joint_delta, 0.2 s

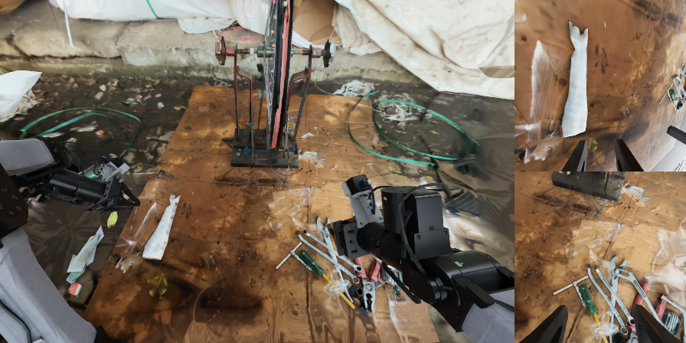R joints 9 54 28 -22 -3 -5, 265 -189 247, 63 17 -76, 27 -96 0, 65. L joints 31 129 91 -62 33 31, 363 365 156, 12 -54 -83, 2 -84 55, 28. Camera 52 5 711, 61 0 -79, 1 -100 0

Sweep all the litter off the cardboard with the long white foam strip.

R500500500500500500501 L501476484529485490500
